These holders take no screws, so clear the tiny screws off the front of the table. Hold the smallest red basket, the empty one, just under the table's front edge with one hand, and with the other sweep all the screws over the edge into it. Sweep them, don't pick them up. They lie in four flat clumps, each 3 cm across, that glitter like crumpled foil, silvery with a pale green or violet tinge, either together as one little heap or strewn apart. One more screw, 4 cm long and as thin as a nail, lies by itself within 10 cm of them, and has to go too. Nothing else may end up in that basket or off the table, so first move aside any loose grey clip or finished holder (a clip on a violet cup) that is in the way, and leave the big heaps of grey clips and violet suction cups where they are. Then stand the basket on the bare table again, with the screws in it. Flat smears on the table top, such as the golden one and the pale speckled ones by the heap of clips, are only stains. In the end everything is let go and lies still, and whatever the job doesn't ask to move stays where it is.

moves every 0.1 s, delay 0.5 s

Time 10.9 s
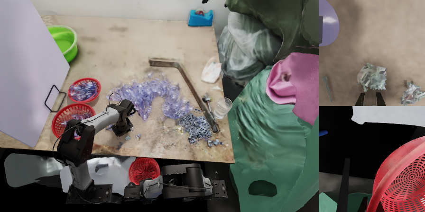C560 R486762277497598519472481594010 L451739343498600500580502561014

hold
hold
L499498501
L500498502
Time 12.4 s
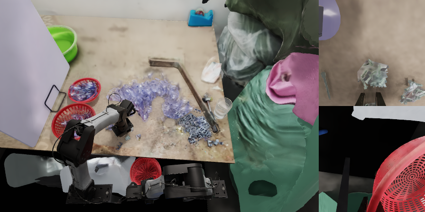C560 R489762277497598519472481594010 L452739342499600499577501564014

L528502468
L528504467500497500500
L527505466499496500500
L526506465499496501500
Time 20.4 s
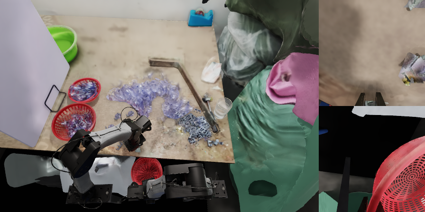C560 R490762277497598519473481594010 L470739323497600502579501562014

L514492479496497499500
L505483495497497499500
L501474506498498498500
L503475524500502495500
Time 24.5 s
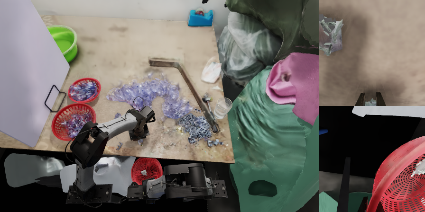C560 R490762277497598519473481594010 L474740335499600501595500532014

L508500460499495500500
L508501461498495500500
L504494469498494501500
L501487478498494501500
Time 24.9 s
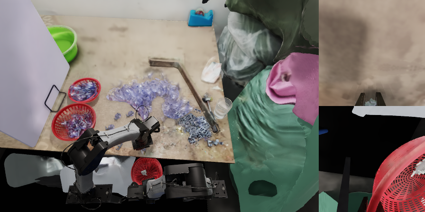C560 R490762277497598519473481594010 L479739323499600502595500532014

L496478493499494500500
L495469507500495498500
L492470526502495496500
L491474540504495494500
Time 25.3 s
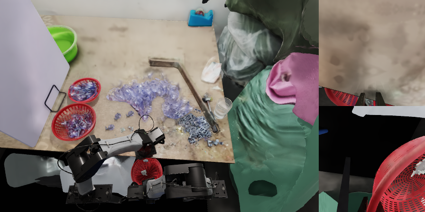C560 R490762277497598519473481594010 L483740312500600503595499532014

L478480557504495496500
L469483567503496497500
L465485576503497498500
L462491576501498500500
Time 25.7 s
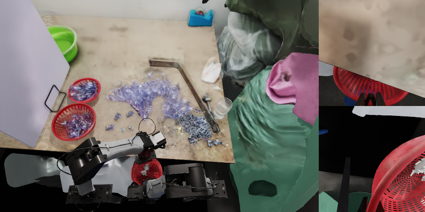C560 R490762277497598519473481594010 L481737307495600498594505534014

L461494575501500500500
L461494575502500500500
L464493567502500500500
L468494560501500500500
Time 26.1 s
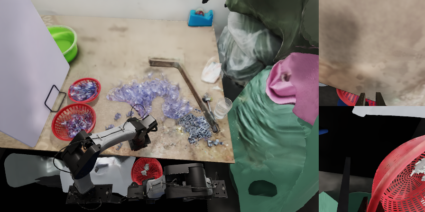C560 R490762277497598519473481594010 L472733328500600500590500544014

L482503533
L495512511
L500515498
L500519494
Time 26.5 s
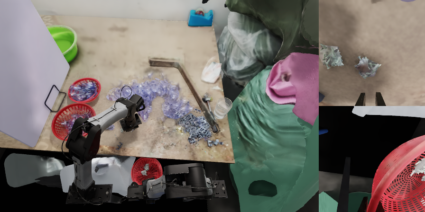C560 R490762277497598519473481594010 L461733350500600499588501548014

L498512495
L497507497
L497503498
L498502499
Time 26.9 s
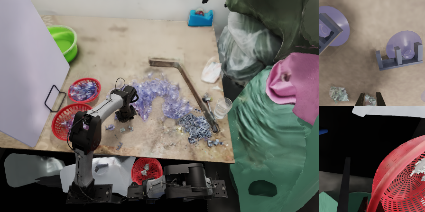C560 R490762277497598519473481594010 L456735361500600500587500549014

L498502498
L498502498
L498501499
hold
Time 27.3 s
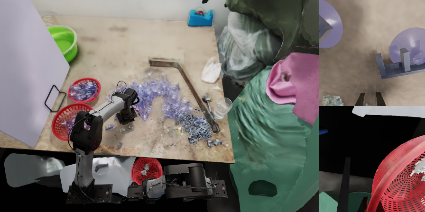C560 R490762277497598519473481594010 L456739360500600499588500548014

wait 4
L498502499
L498503497
L502502492
L506499488501500500500
L511497480502500500500
L516495472
L519494464
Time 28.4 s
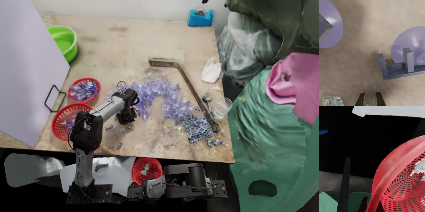C560 R490762277497598519473481594010 L456739359500600499588501548014

L500500500500500500500
L500500500500500500500
L499500507
L499499505
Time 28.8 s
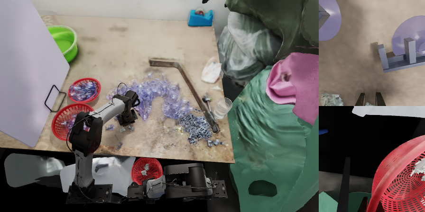C560 R490762277497598519473481594010 L457740356499600501589500546014

L498499504
L498494508
L498483515499501500500
L498476519
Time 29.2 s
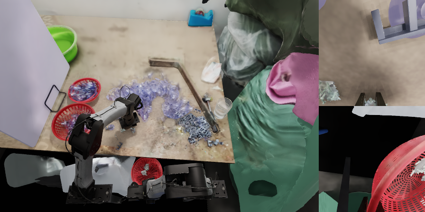C560 R490762277497598519473481594010 L459740353499600501589500545014

L500479520502501498500
L501485514503501497500
L501492508
L501494506
L501494506
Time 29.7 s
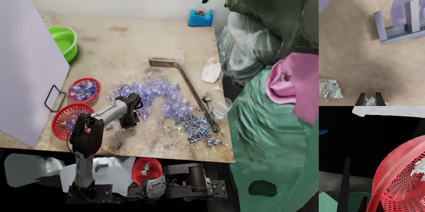C560 R490762277497598519473481594010 L459738354498600498590503544014

L501494506
L501494505
L501496503
L501497501
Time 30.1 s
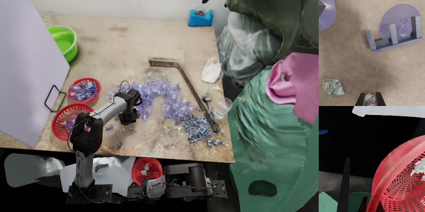C560 R490762277497598519473481594010 L459735357498600499590502543014

L501498501
L501498501
hold
hold
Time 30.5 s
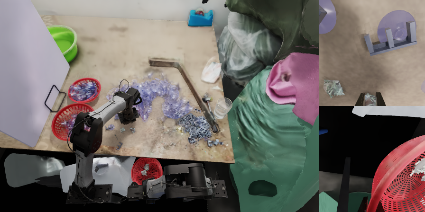C560 R490762277497598519473481594010 L459734358499600500590501544014

hold
L500508499
L500517499
L499521497
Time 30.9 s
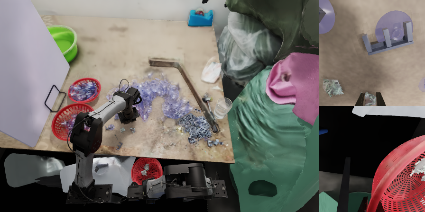C560 R490762277497598519473481594010 L459734358500600500590500544014

L497524493497500502500
L497520491497500502500
L497515492
L499509491
L500506490
L503503486
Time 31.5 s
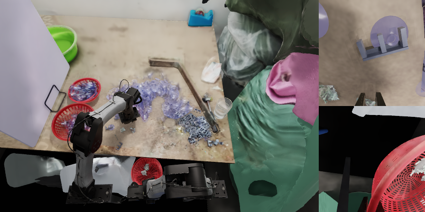C560 R490762277497598519473481594010 L460736359501600502590498544014

L506500482500499500500
L511497475
L515492470
L518492463
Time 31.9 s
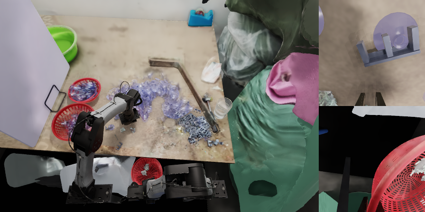C560 R490762277497598519473481594010 L459738359501600501590499544014

L520493459503498499500
L521494456502497499500
L520495455502497499500
L519497457502496499500
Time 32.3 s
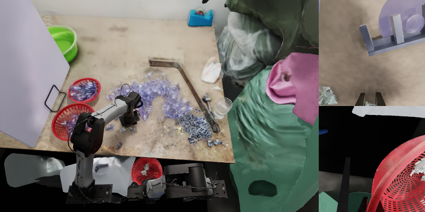C560 R490762277497598519473481594010 L460739354500600499590501543014

L518498456502496499500
L518498456501495499500
L518498455501495499500
L517500455501495499500
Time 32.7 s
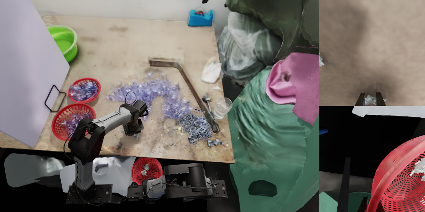C560 R490762277497598519473481594010 L467739341499600499591501541014

L517500455501495499500
L516500456501495500500
L515501456500495500500
L510494466500495499500
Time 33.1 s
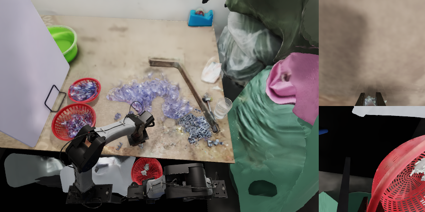C560 R490762277497598519473481594010 L473739328499600499592501540014

L504487476500495499500
L497478493501495499500
L493472503501496499500
L490477517502496497500
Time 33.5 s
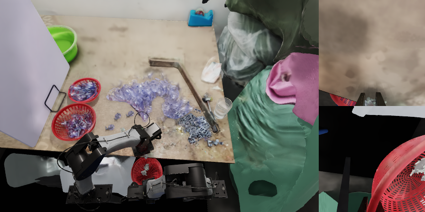C560 R490762277497598519473481594010 L480739315499600500592501540014

L486483527503495496500
L471489539503494497500
L463490548503494498500
L457490554503495498500
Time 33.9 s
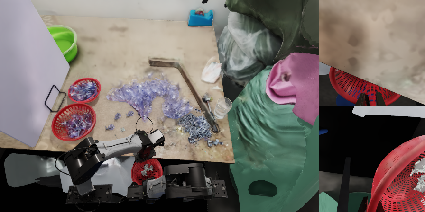C560 R490762277497598519473481594010 L481737308497600498591504542014

L456490556503496499500
L455494556502497500500
L454499555500497501500
L453502554499498501500
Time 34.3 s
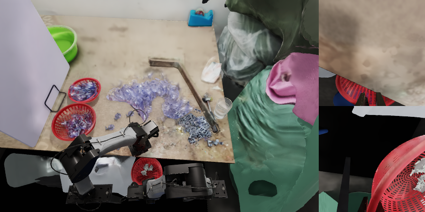C560 R490762277497598519473481594010 L474734318498600498587503550014

L454502553500498501500
L464503543501499501500
L474505531500500501500
L489513512
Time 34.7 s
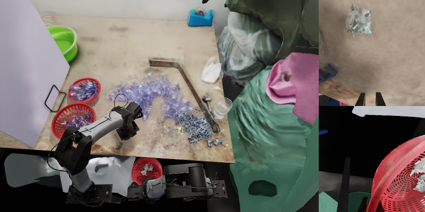C560 R490762277497598519473481594010 L459730338501600501580499560014

L500520500
L503522494
L502525491
L501521490497501502500
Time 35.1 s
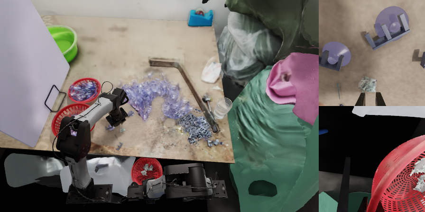C560 R490762277497598519473481594010 L444731355501600500575499566014

L501516490497501502500
L502511491
L502510492
L502509492
